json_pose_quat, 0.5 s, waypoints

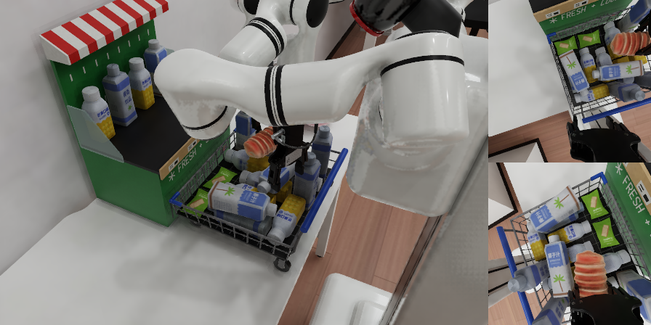R 305 -105 179, -20 6 -98, 92 -33 -21, 56. L 176 101 263, -3 1 -100, -34 -94 0, 62. Camera 6 646 783, 33 -68 -65, -90 -44 0
{"right": {"position": [0.305, -0.105, 0.179], "rotation": [0.083, -0.814, -0.571, 0.066], "gripper": 0.056}, "left": {"position": [0.176, 0.101, 0.263], "rotation": [0.003, -0.985, 0.173, 0.016], "gripper": 0.062}}

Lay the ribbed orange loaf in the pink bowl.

{"right": {"position": [0.279, -0.304, 0.177], "rotation": [0.071, -0.889, -0.449, -0.055]}}
